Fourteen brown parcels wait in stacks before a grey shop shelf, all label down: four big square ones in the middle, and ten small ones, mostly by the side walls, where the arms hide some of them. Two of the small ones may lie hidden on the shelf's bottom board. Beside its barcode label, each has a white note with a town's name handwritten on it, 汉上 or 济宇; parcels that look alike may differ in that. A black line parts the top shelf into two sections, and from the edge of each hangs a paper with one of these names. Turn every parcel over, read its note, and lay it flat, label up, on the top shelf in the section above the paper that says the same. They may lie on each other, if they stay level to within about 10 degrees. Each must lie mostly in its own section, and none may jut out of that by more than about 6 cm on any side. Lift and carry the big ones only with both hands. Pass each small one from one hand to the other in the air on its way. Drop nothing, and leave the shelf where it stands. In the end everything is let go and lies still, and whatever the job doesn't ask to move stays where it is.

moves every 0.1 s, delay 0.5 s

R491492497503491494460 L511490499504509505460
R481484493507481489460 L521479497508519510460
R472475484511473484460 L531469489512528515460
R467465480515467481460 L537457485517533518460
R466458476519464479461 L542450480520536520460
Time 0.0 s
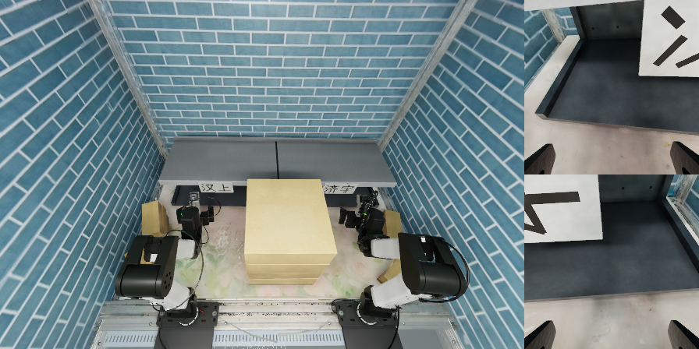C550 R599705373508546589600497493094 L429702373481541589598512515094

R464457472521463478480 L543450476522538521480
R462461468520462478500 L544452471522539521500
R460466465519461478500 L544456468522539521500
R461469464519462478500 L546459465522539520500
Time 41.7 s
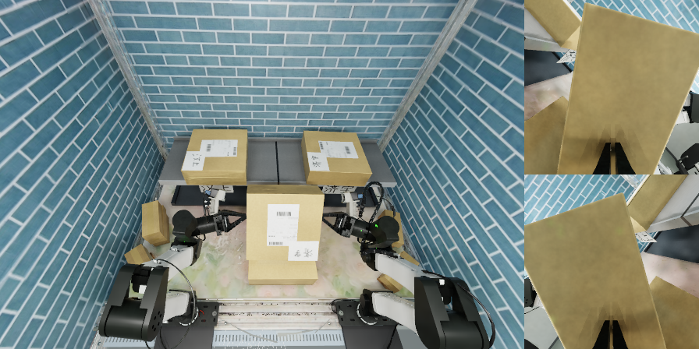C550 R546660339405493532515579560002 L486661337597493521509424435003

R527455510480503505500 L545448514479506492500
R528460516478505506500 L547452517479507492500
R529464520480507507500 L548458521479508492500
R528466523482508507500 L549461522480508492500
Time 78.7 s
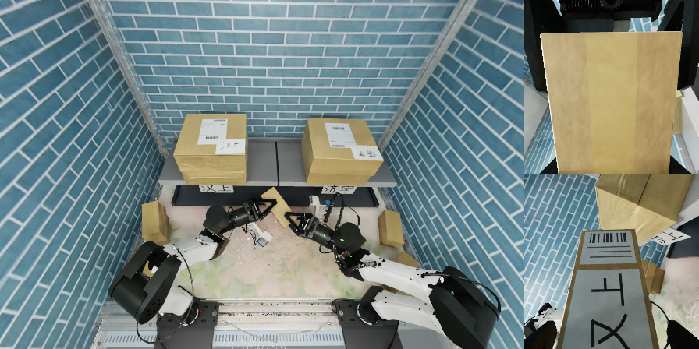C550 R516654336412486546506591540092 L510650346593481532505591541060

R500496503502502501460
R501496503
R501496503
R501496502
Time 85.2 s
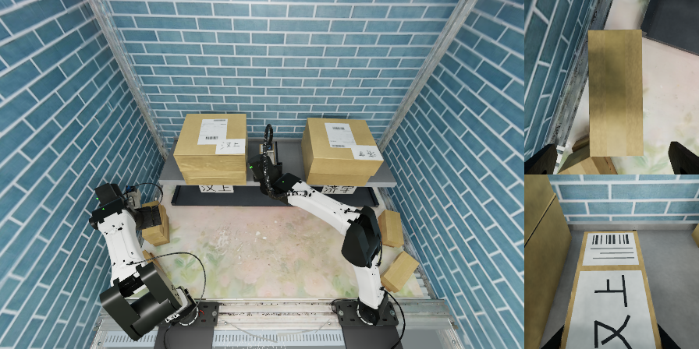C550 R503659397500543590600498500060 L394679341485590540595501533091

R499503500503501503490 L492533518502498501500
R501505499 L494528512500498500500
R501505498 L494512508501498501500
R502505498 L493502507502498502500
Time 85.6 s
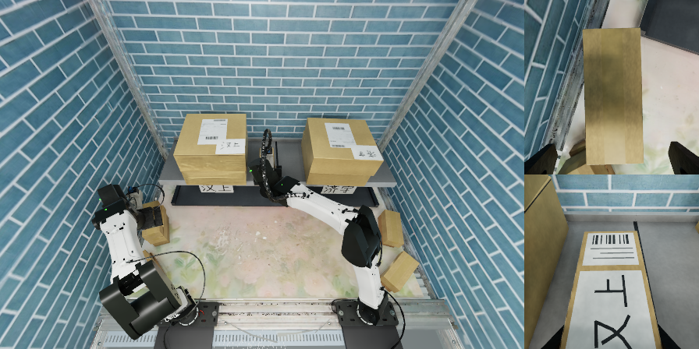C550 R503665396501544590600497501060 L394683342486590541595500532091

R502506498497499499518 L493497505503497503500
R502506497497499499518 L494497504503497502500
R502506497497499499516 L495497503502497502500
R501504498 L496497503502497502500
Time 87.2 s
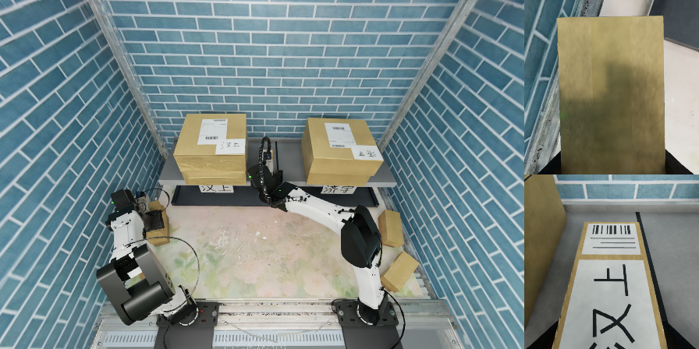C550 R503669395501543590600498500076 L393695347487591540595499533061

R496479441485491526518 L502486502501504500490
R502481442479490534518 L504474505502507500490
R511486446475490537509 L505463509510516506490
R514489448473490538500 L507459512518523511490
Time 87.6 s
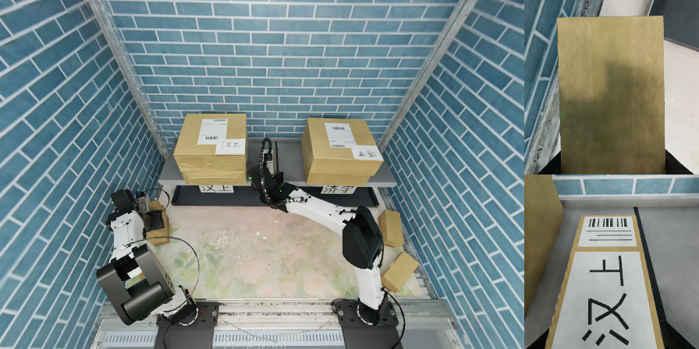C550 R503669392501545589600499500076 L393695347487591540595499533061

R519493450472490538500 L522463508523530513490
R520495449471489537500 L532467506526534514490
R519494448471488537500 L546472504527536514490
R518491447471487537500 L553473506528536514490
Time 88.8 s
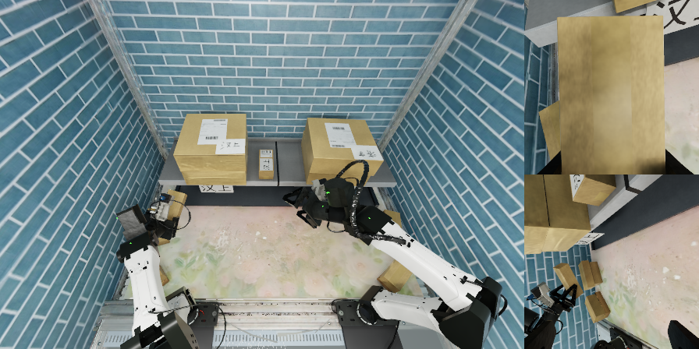C550 R523655344429553546553584485093 L417677346505562578595521477061

R500498497493495515500 L576464506535536512490
R483505497496493507500 L577463503536536511490
R480504497500493503500 L579464500537536510490
R487502500501496502500 L580468498536536509490
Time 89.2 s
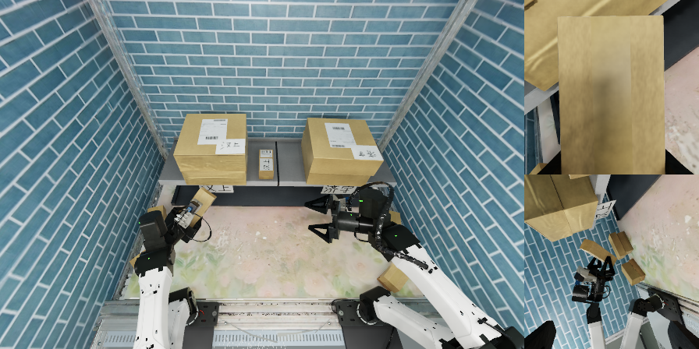C550 R534652334412533533521591465093 L440673348529543585578541453061

R496501505 L579471495536535508490
R498502505 L579471493536535507490
R499502505 L573471493534532504490
R499503504 L568465495533529502490
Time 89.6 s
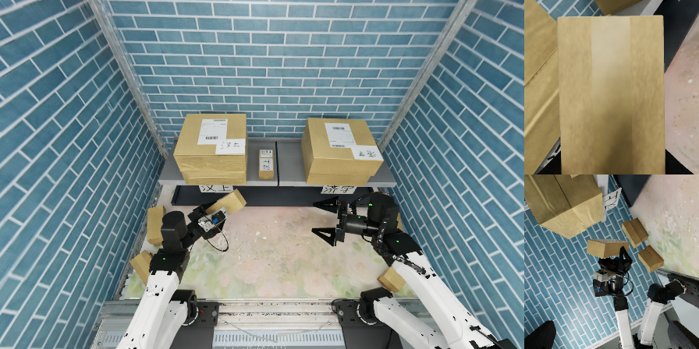C550 R536652332407523529508589456093 L465667349558526577552562441061

R499503503 L552468498526522499490
R499502502 L541475498519517498490
L523479498513510497490
L513482498510507497490
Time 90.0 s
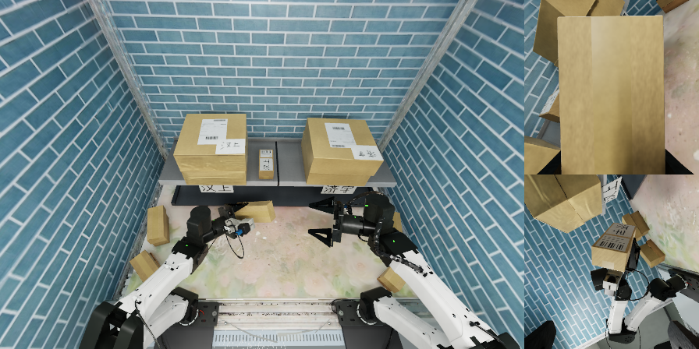C550 R534652332406521527507589456093 L491669347581520555521577440061

L506482498508504497490
L505482498508504497490
L505484498507504497490
L505484498506504497490
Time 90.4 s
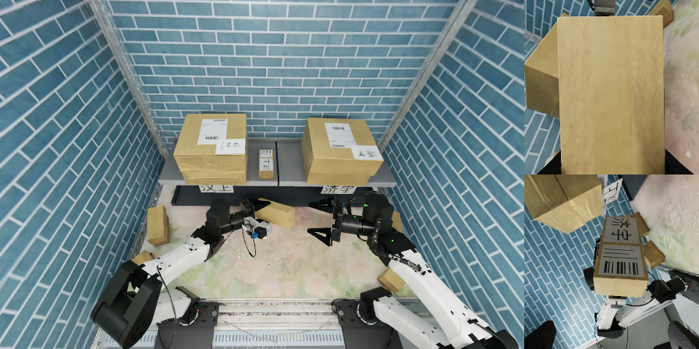C550 R534652333406521527507590456093 L508666347591515538506587451061

L504486499505503497490
L503491499504502498490
L502497499
hold
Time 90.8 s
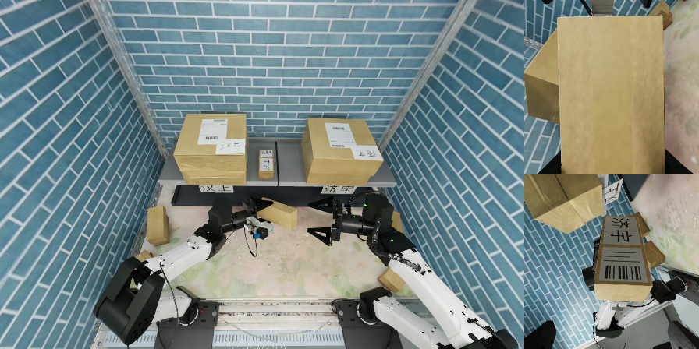C550 R534652333406521528507590457093 L508665347592514537506588452061

L500502500
L499502501
L499502501
L499502501
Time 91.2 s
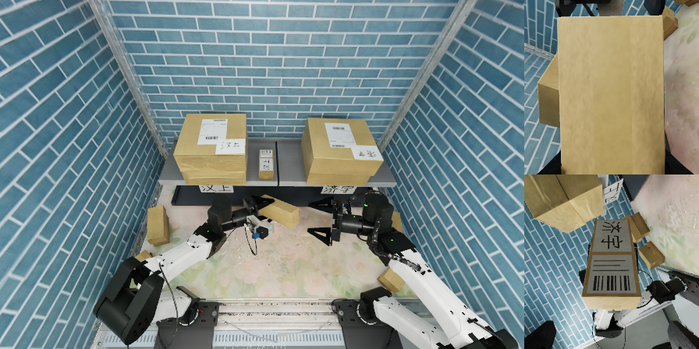C550 R534652333406521528508590457093 L509661346593509535507590457061

L499502500
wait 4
R491497509502503500500
R482494518504507501500
R468497519504505502500
R461498517504504503500
R465502511502501502500
R471504506500499501500
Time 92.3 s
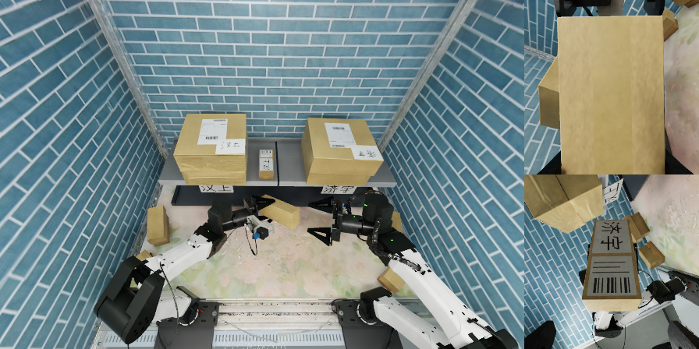C550 R534653333406521528508590457093 L510661346593509535507590458061

R484499505
R492493504
R497488504503502503500
R498487503503501503500
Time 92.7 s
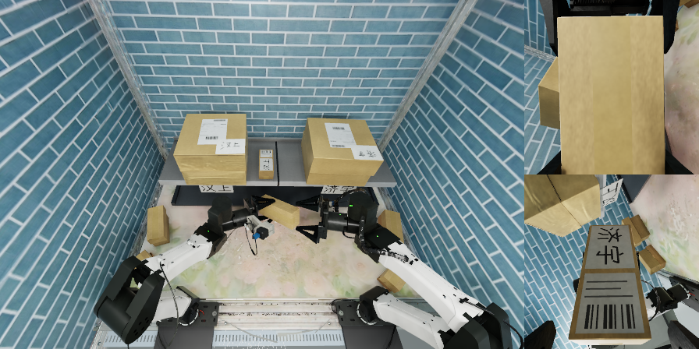C550 R523656336407523527509590457093 L510661346593509535507590458061

R498487502503501503500
R498488502503501503500
R498489501502500503460
R499490501502500502460
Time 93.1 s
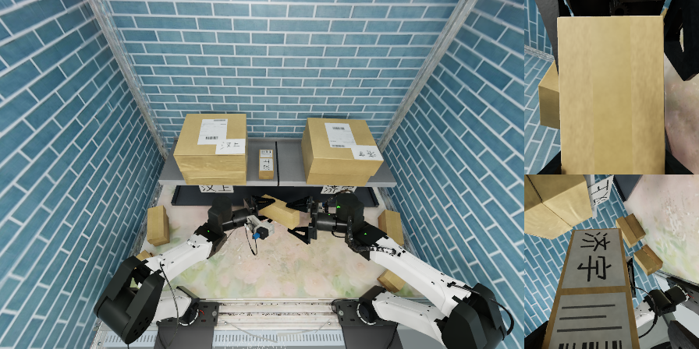C550 R518659336407525526512589455093 L510661346593509535507590457061

R500492500502500501460
R500496499501500501460 L500498501
R500496499501500501460 L500498501
R500496499500500501460
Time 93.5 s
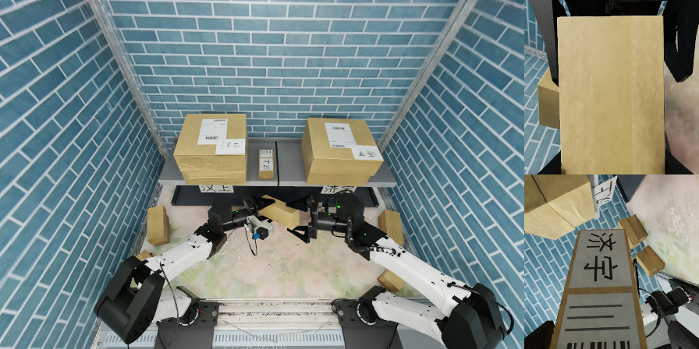C550 R518658337407524527510589456084 L510662346593509535507590457061

R500496500 L500498501
R500496499
R500496500
R500496499
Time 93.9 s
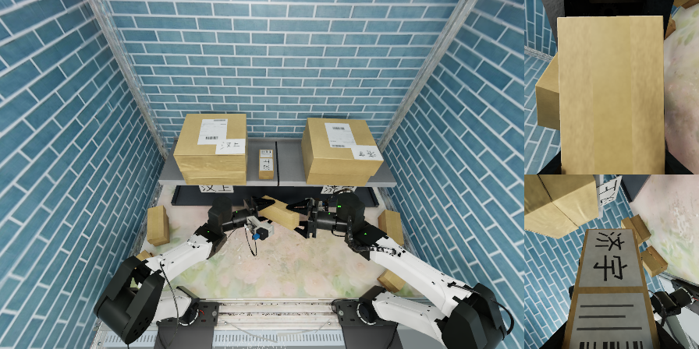C550 R518657337406523527509590457062 L510662346593510534506590457061

R500496500 L500498501500500499533
R500497500 L500499501500500500533
R500497500 L500499501500500500528
hold
R500504500 L489505493495501501500
R500504500 L478510486490502502500
R511511493498498495490 L458514483482493501500
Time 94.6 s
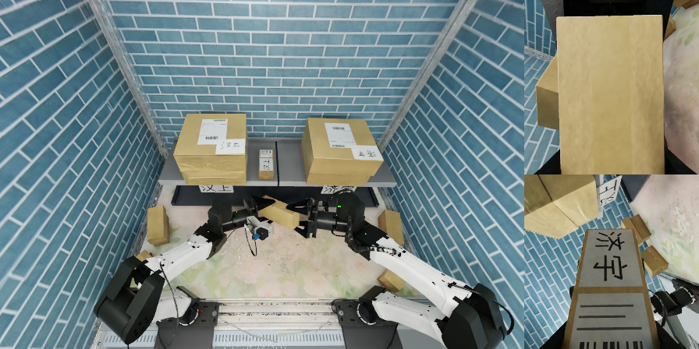C550 R518656337406522527509590456062 L510662346593510534506590457078

R523519486496497491490 L446521479475487500500
R534520481497498485490 L439527479467479497500
R542519481498501481490 L436529481463473495500
R547515480499502477490 L436534485460471493500
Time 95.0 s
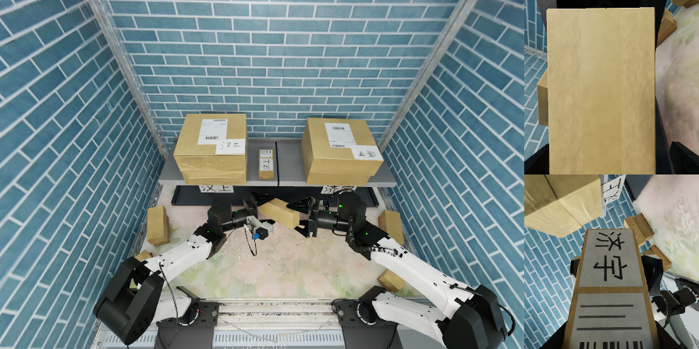C550 R518655337406521528508590457062 L508661346593510535507590457093

R551513478500502475490 L435538488460469492500
R558515479500502472490 L435542492459468491500
R562519478500502469490 L436544494460468490500
R569521481501503467490 L435542495462467489500
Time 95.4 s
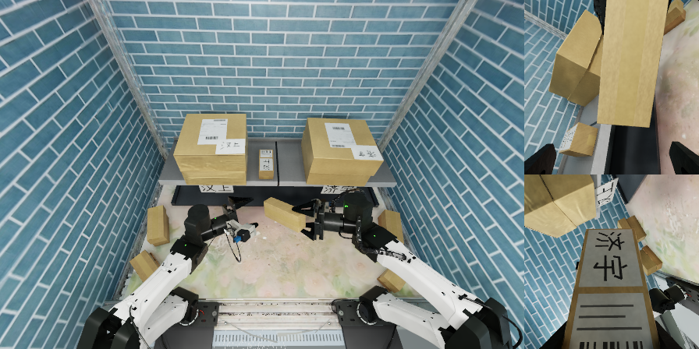C550 R524656335408527528513589457062 L490659341586511549519583448093

R572521482501504465490 L435533495465466489500
R576519486501504465490 L435527494468466489500
R576518490500504465490 L435526493469466489500
R578517496500504466490 L434529492469465487500
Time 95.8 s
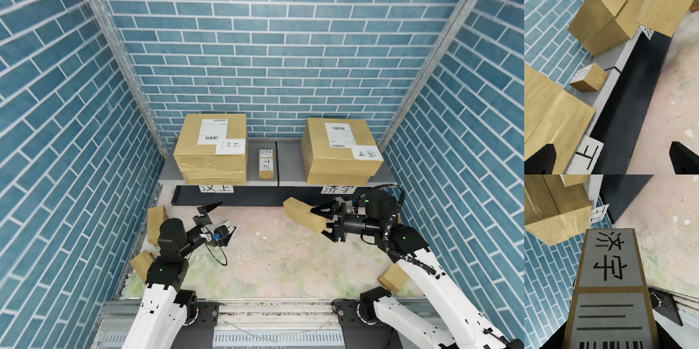C550 R540652332417542537529589463062 L468661339566519573547565440093

R577514500501503466490 L433531490469464486500
R578509507503503467490 L434530488469463485500
R579504513505503467490 L435528487470463485500
R577499523507502469490 L438527486470462484500
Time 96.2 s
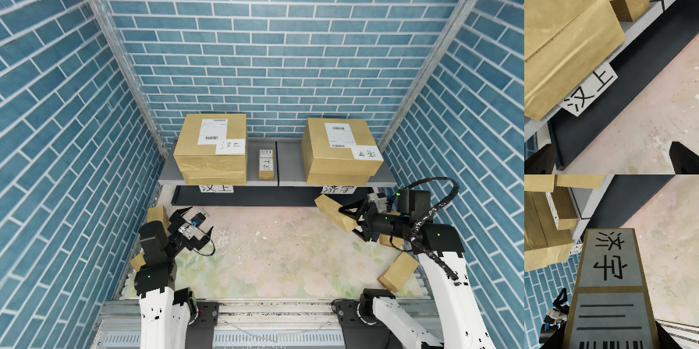C550 R565651333440560552551579467062 L444667340535537586575544450093

R576494532509502470490 L441527484471461484500
R567489547512499471490 L449526485472461484500
R560486557514497472490 L455527486472461484500
R547487567516494474490 L468522497478469487500
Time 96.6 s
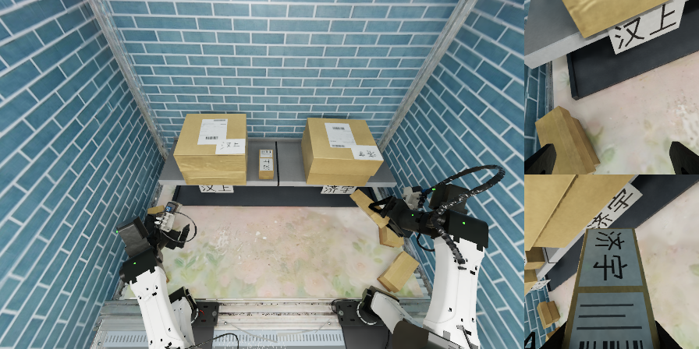C550 R592650338471572563571561465062 L420673339506559581594523476093

R538489573517492476490 L478519508484476490500
R526493578518490477490 L493526507488486492500
R520496581518489477490 L502533504490494493500
R516500582519489476490 L504527499493497495500
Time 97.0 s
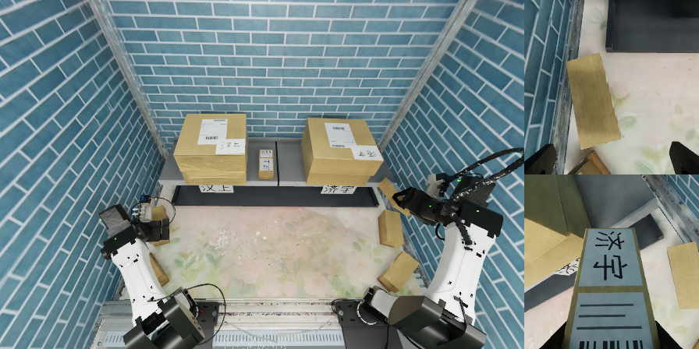C550 R614647348494569572585541468062 L401679338488579560599507510093

R514505581519489476490 L504521497495499497500
R508515565517491478490 L505515497496500497500
R502524549515492481490 L505512497496501497500
R498537524507496488490 L506512496496501497500
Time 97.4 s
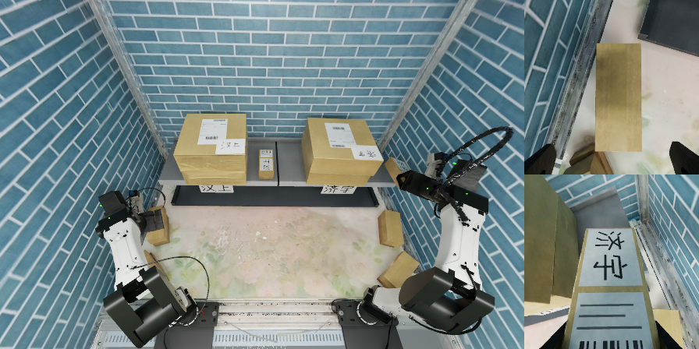C550 R625646370501558582595524482062 L393684341484588545595502532093

R498545508500498495490 L506512496496501497500
R501535501 L506511496496501497500
R503524501 L505508496497501498500
R504515502 L503505497
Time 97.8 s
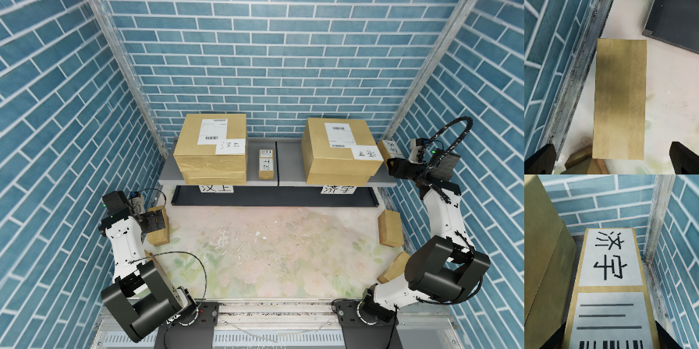C550 R626649393500544590600506497062 L393687342483589543594501534093

R503515501 L503503497
R503517500497501501490 L502501498
R503518499496501501490 L502501498
R502518499496501502490 L501501498
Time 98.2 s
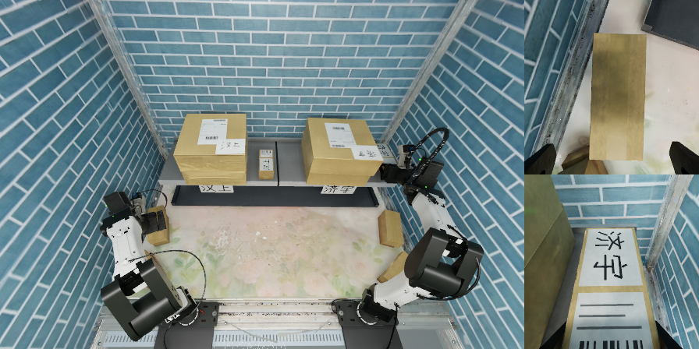C550 R625658396499541591600499501062 L394689342485590542594500533093

R502513499497501501490
R501507499
hold
hold
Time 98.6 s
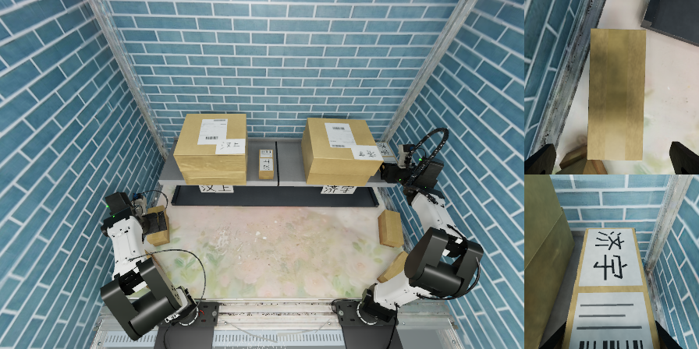C550 R625658397500539592600498501062 L394690341486590541594500533093

hold
hold
R501503502502501499490 L495504510503502502500
R502506504504501498490 L490509521506503505500
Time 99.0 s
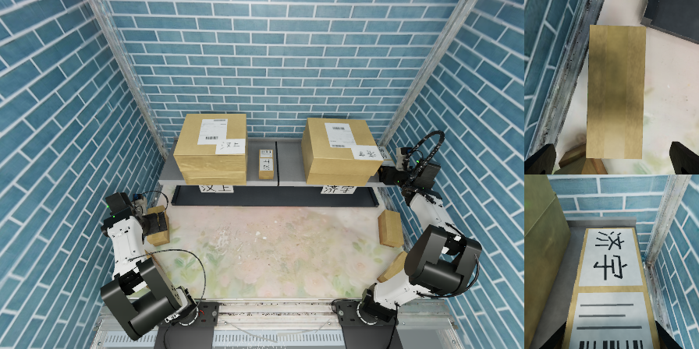C550 R625662397500542591600499500062 L394690341486591540594500533093

R502512503502501498490 L489523526505504504500
R501514503 L490533528504504503500
R500512502500501500490 L493533520501503501500
R498510501 L497527514500502500500
R498504501 L496512511
R498502501 L496503509503501502500
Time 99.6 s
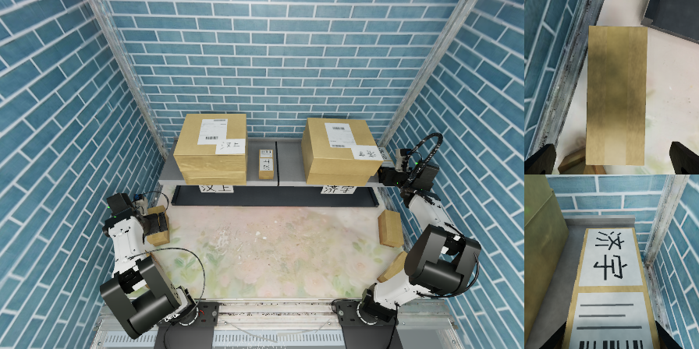C550 R626664397501541591600498500062 L394693342486590541595500532093

R498502501499499501518 L496499508503500502500
R498502501499499501518 L497499507503500502500
R498502501499500501516 L497499506
R498502501 L498499505
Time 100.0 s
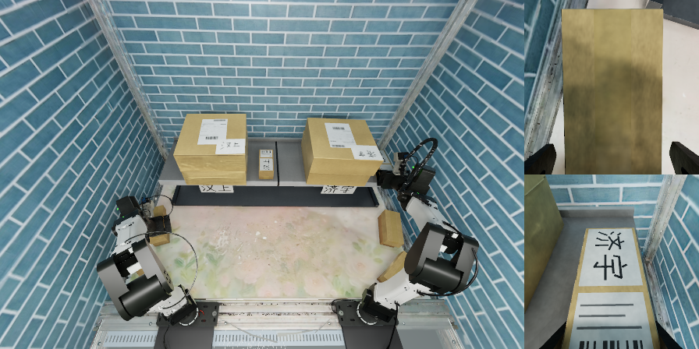C550 R626668397502541591600498499062 L394704346489592538596499529093

R498503501 L498499504
R499502500 L499500503
R500502500 L499500502500500500460
L500501501500500500460
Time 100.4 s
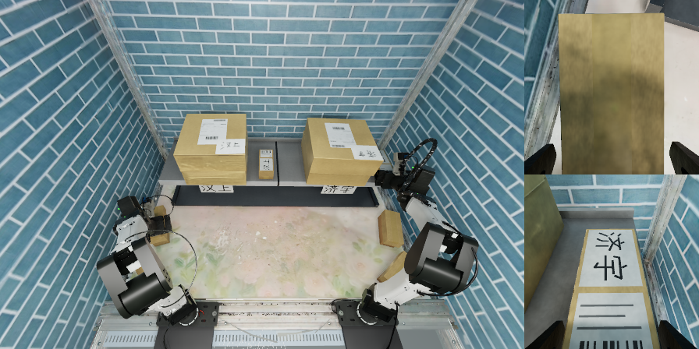C550 R626668397502541591600497499078 L393705347488591539596500529093

L500501500499500499460
L500500500500500500460
L500500500500500500460
L500500500500500500460
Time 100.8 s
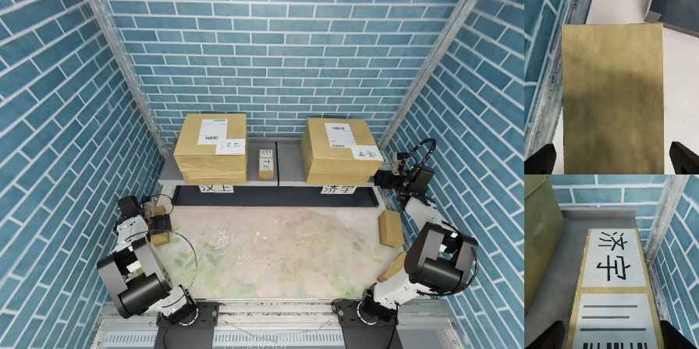C550 R626668397502541591600497499078 L393705348487590541596500529084

R496502485496498502500
R492503471493496504500
R488497448490497509500
R485488430489498513500
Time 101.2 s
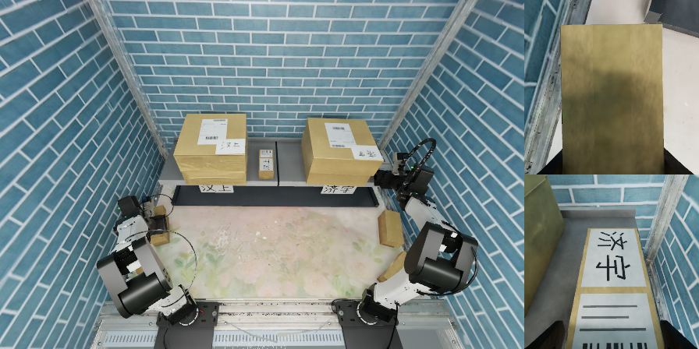C550 R626668397502541591600498499078 L393705348487590541596500529062

R480481416487501520516 L503488501500504499490
R473483411484503527516 L506476503501507499490
R456491416481502535508 L507464508509516504490
R443497423479501540500 L508455514518524509490
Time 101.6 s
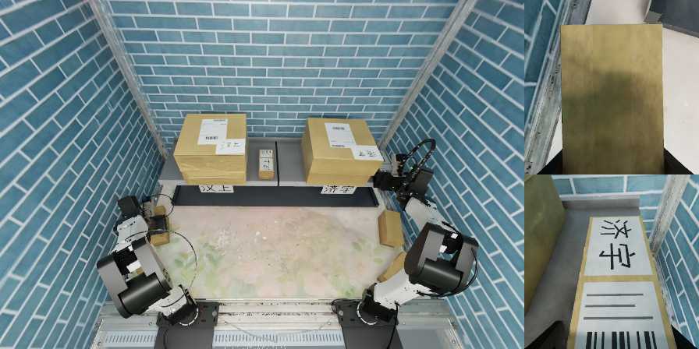C550 R624670394500546589600501500078 L393705348487590541596500529062

R430496436479498543500 L522453510524531511490
R425490444480498544500 L533456506527535513490
R420487451481497544500 L547462502528537512490
R416486455482496544500 L554465502529537512490
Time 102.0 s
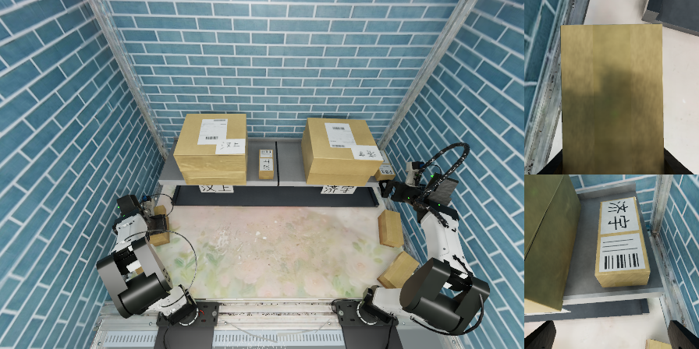C550 R621660371496553585599516495093 L393703348489591541597500526062

R415484460483494545500 L560464504530538512490
R418480464484494545500 L564462505531538512490
R419481466482492545500 L568460508531538512490
R420483467480490546500 L570460508532537512490
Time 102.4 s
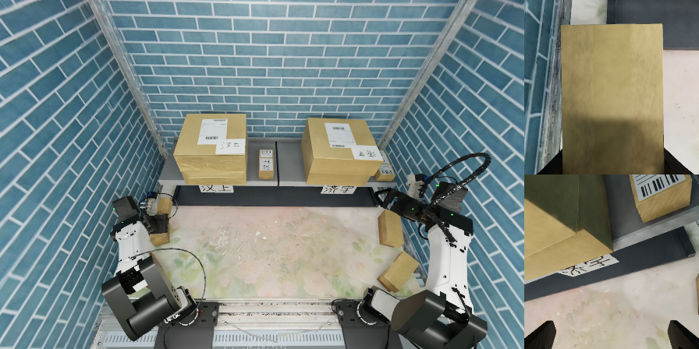C550 R601657353473562574584553487093 L402692349496579561600508496062

R425484469479488544500 L571460508532536512490
R431482473480487542500 L570460508533535512490
R440483479482486538500 L572457508534535512490
R447485483484485535500 L574455507536534511490
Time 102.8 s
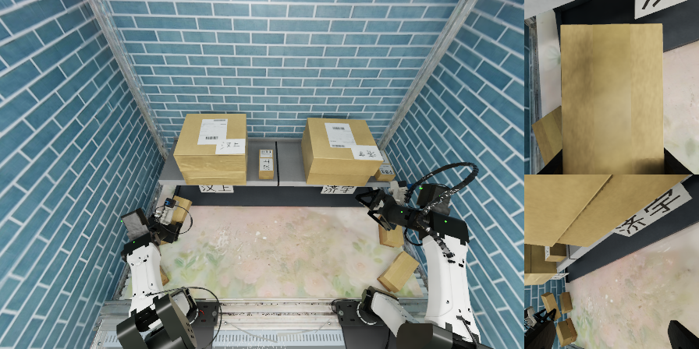C550 R579652345448556565562577484093 L418687347511565575593519470062

R459493495487490528500 L576454505537534510490
R467498504490494522500 L576452502538533509490
R471502503494495513500 L576453501539532508490
R471506499497494507500 L576454499539532507490
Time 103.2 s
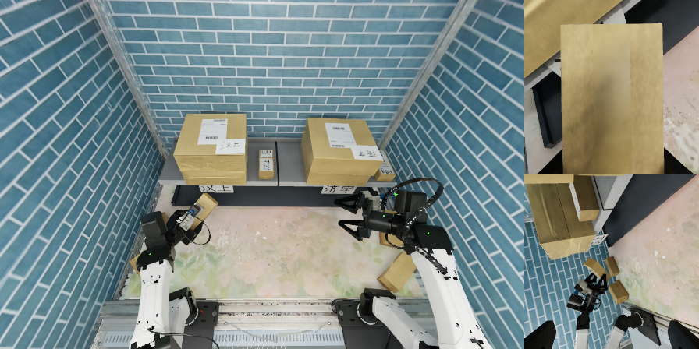C550 R554649335421540546530591472093 L440680348535547581574539445062

R481504499500496503500 L575460497537530506490
R492502501 L574459496537529504490
R500500503503501501500 L569455497536526501490
R501501502503501500500 L563452499535524498490
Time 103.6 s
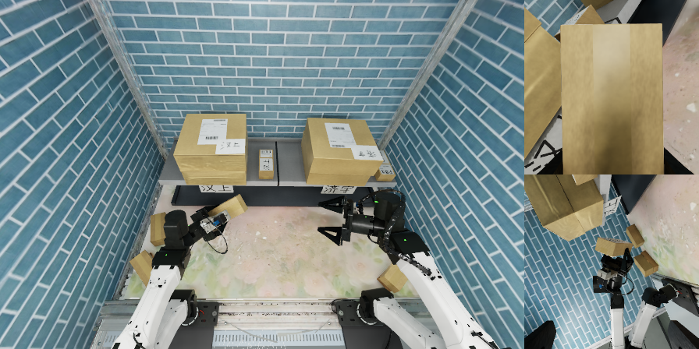C550 R540651333409525532510590458093 L466673348562530572546561435062

R501502501 L549458500527519497490
R501503500 L539466499520515496490
R501503500 L522470499515509496490
R501502499 L511472499512505495490
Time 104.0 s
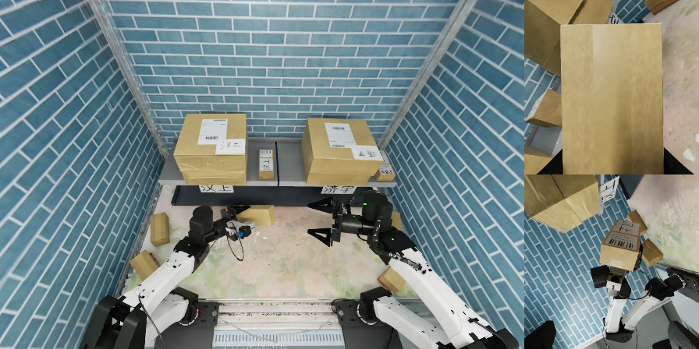C550 R533652332406522526509589455093 L492672346583523551517576438062

L504473499510503495490
L503474500509503495490
L503475500509503495490
L503475500508502495490
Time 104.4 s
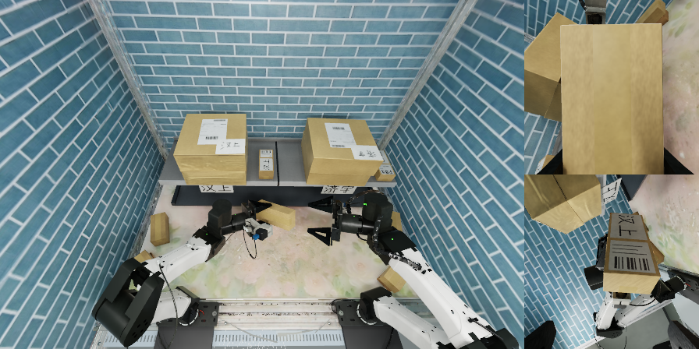C550 R534653333406522527508589455093 L508668346591517537505586449062

L502478500507502496490
L501485499505501497490
L500491499503501498490
L499495499
